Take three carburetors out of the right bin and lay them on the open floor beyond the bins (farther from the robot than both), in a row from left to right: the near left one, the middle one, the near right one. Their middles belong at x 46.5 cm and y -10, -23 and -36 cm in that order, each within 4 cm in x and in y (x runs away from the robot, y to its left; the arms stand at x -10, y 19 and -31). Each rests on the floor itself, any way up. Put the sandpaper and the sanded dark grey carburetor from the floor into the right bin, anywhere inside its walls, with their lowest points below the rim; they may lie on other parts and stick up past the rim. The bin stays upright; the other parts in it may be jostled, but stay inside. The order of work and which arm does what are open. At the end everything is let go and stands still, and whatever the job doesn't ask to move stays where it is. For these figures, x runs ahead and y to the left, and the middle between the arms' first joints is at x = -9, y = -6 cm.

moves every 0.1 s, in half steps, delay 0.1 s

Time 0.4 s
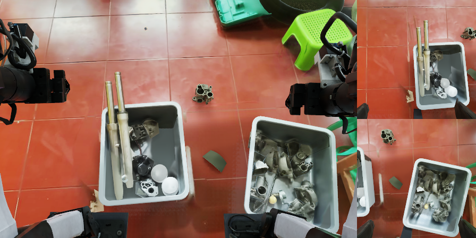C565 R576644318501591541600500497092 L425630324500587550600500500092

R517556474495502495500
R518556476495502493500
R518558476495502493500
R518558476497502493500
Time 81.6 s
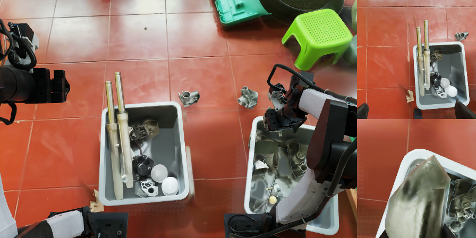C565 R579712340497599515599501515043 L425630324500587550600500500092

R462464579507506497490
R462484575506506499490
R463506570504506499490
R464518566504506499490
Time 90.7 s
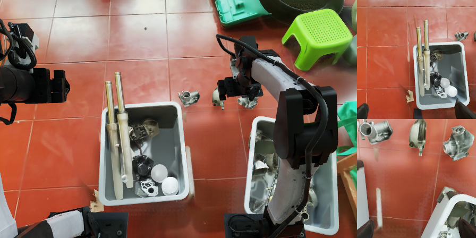C565 R549702359499598518599499512091 L425630324500587550600500500092

hold
hold
hold
hold
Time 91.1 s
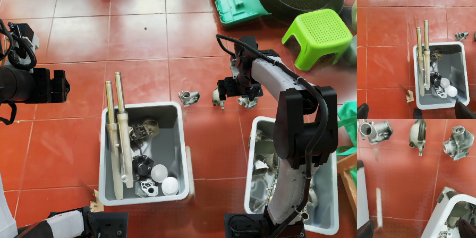C565 R549702359499598518599499512091 L425630324500587550600500500092

done
